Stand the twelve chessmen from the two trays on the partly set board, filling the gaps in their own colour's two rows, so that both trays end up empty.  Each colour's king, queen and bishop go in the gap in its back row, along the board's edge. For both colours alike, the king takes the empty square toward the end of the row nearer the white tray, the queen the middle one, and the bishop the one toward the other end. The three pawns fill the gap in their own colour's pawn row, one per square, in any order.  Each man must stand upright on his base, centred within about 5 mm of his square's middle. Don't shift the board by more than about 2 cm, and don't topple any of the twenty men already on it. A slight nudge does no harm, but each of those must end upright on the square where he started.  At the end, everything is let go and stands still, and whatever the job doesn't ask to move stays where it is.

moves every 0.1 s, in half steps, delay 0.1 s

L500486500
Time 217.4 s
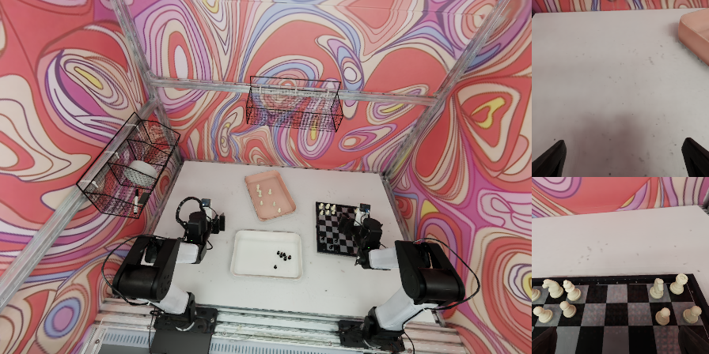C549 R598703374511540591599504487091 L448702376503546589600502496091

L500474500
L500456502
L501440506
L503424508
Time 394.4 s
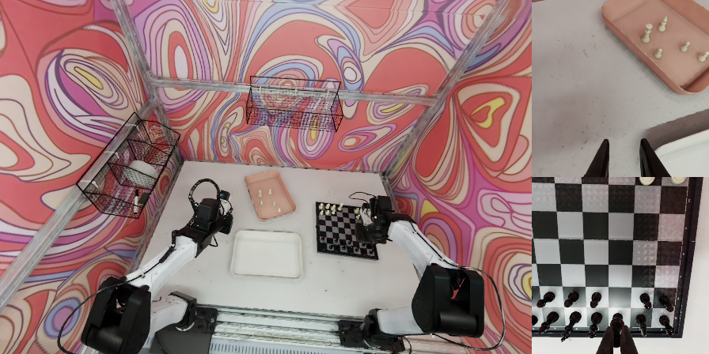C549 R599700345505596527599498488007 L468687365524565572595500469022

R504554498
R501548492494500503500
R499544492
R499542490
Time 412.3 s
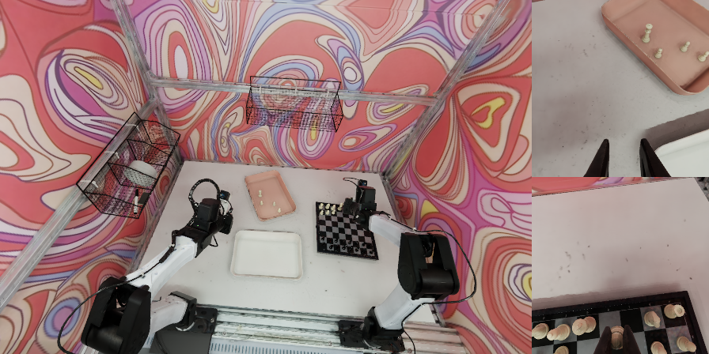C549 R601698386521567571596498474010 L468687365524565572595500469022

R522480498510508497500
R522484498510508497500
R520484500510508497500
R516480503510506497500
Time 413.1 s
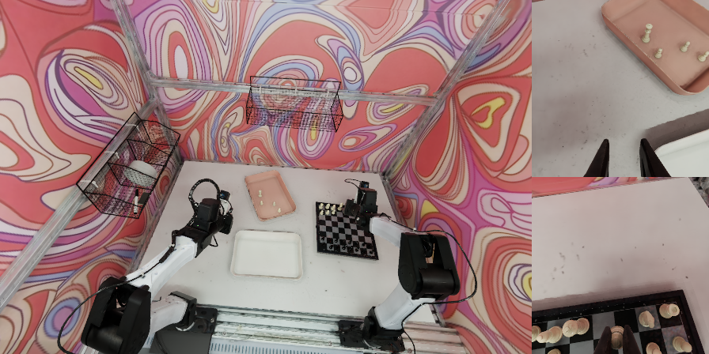C549 R603699386522566572596498472010 L468687365524565572595500469022

R512482501506506497500
R508482501506504497500
R504484502
R502492500
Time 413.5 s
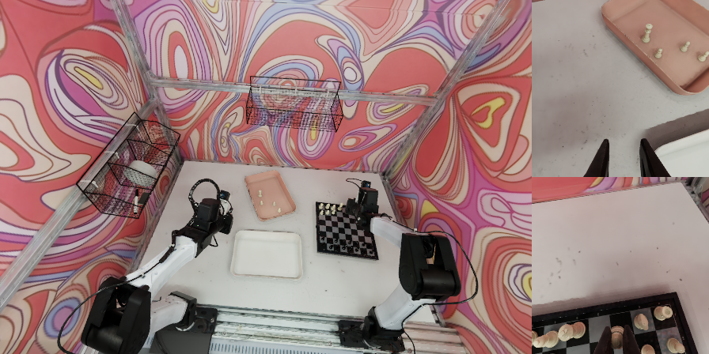C549 R604697386524564573595498470010 L468687365524565572595500469022

hold
hold
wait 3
R502514504
R505526506
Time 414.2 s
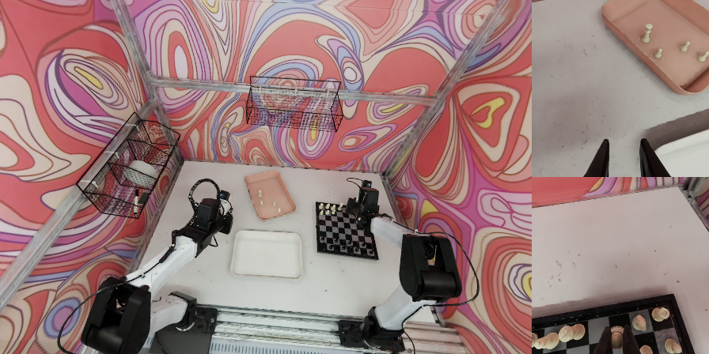C549 R604696386525563573595498470010 L468687365524565572595500469022

R507542509
R507556511
R505556510
R501552506
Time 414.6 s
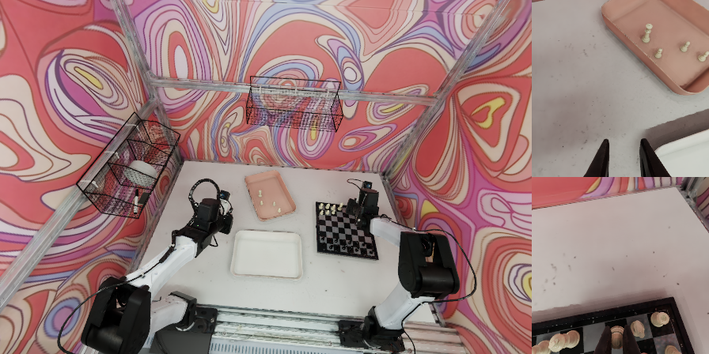C549 R606699387526562574595498468010 L468687365524565572595500469022

R497542506
R497542506
R496542504496496500500
R496540502494496501500
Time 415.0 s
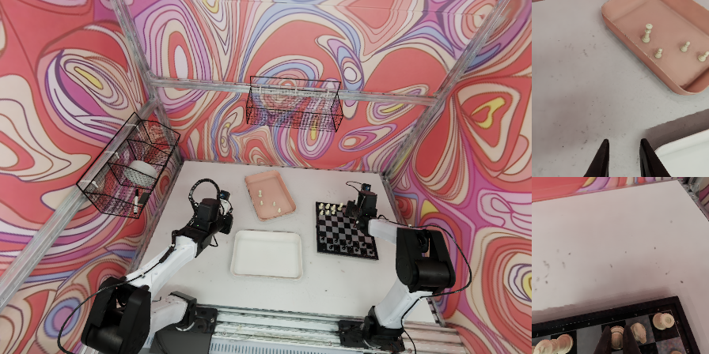C549 R606703387526562574595498468010 L468687365524565572595500469022

R494540501494496501500
R496540500494496501500
R496542498494496501500
R496542500494496501500
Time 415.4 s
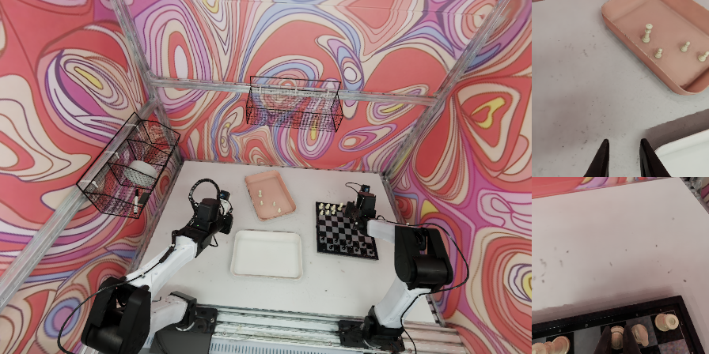C549 R606705388526562574595498468010 L468687365524565572595500469022

R494536501494496501500
R494532501494496501500
R494528499494496501500
R496528498494496501500
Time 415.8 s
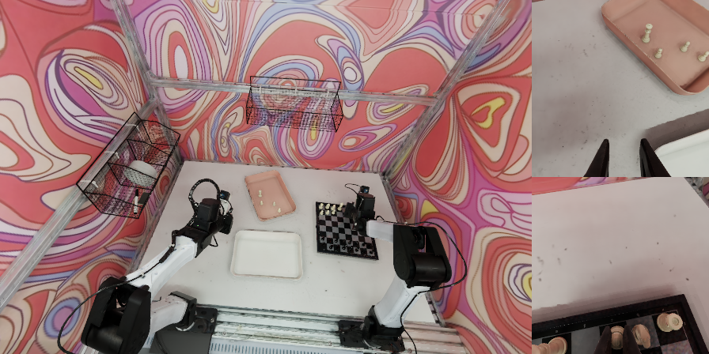C549 R606707388526562574595498468010 L468687365524565572595500469022

R496528498494496501500
R494528499494496501500
R496524498494496501500
R496516498
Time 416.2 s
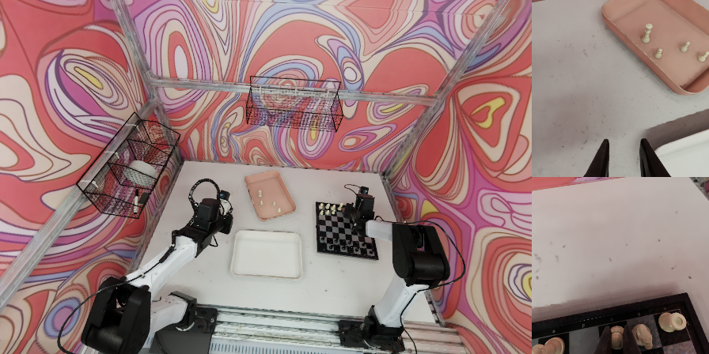C549 R606709388526563574595498468010 L468687365524565572595500469022

R496506500
hold
hold
hold
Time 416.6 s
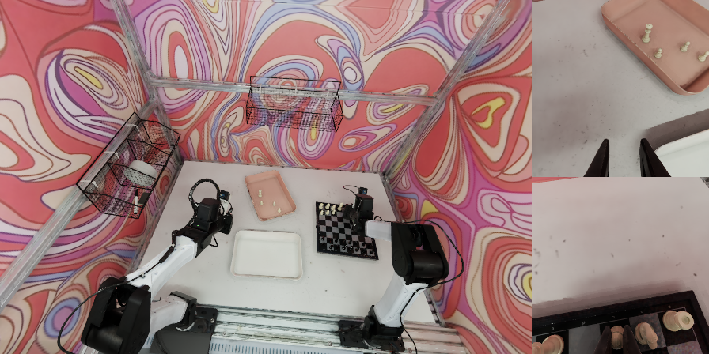C549 R606710388525563573595498469010 L468687365524565572595500469022

hold
R500500500500500500514
R500500498500500500510
R500502498500500500505
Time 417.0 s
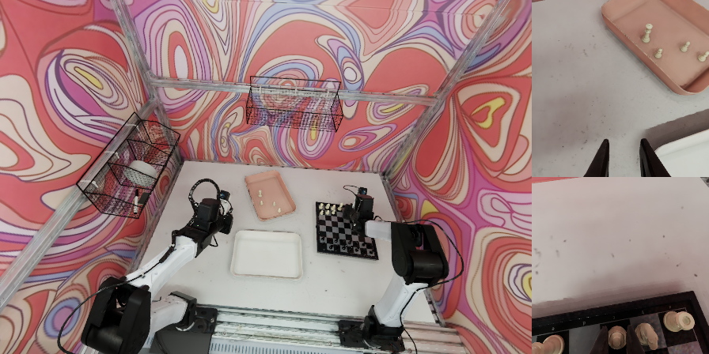C549 R606710388525563573595498470017 L468687365524565572595500469022

hold
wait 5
R500484500
R500470500
R500452500
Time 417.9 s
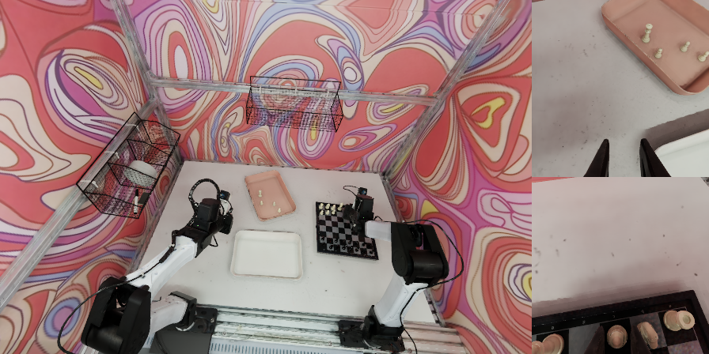C549 R606710387525563573595498470020 L468687365524565572595500469022

R500434502
R499400506
R495376513
R467390509498494502500
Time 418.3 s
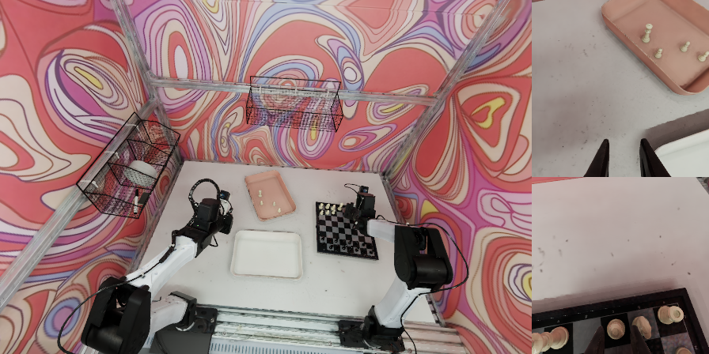C549 R606705387525565572595498470020 L468687365524565572595500469022

R438414504490486503500
R423444495484484503500
R407470491480480504500
R405476489482480504500
